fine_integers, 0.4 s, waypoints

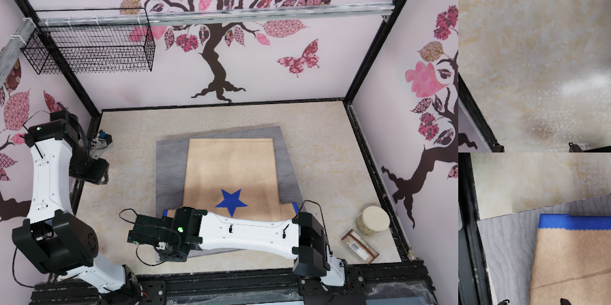R 108 158 169, 20 28 -94, 98 -10 17, 35. L 302 385 206, 8 2 -100, -35 -94 -4, 44. Camera -97 3 922, 54 -2 -84, -6 -100 -1
10790,15762,16854,-22167,-20563,-5220,3459,30179,38487,20603,-30594,5489,-1134,4446

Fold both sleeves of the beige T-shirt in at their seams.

10750,15614,16462,-22287,-20645,-4929,3591,30161,38485,20552,-30629,5320,-1202,4486
